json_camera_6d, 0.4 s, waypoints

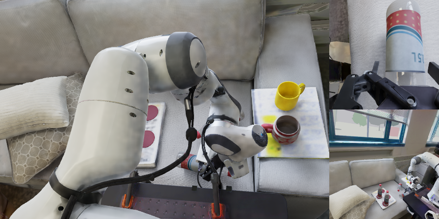R 159 225 1063, -36 43 83, 36 -75 55, 84. Camera 1069, -26 -51 -82
{"arm": {"position": [0.159, 0.225, 1.063], "rotation": [-0.863, -0.492, -0.116, 0.356, -0.754, 0.551], "gripper": 0.084}}

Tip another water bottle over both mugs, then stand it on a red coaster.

{"arm": {"position": [0.163, 0.229, 1.069], "rotation": [-0.865, -0.490, -0.103, 0.365, -0.757, 0.542], "gripper": 0.084}}
